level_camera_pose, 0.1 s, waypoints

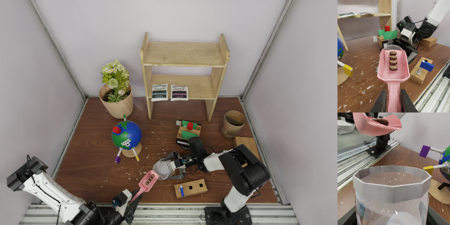R -16 796 304, -94 21 -29, -34 -27 90, 77. L -124 727 177, 65 17 74, 75 0 -66, 22. Camera 883, 0 77 64, 100 0 0
R496699326406521471466473590077 L469682294565517574575500434022

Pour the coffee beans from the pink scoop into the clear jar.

R496699325406520471466473590064 L469681295564517575576500435016
